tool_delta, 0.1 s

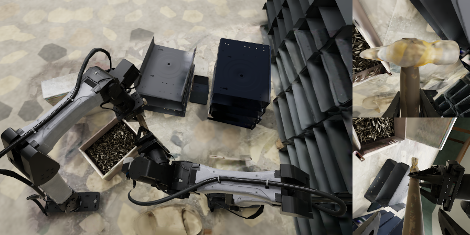R -87 648 218, -35 42 84, -44 -86 25, 77. L -127 685 304, 33 94 -3, 83 -28 49, 24. Camera 875, 1 91 40, 100 -1 0

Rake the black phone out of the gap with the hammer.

R500500500500500500499 L500500500500500500476
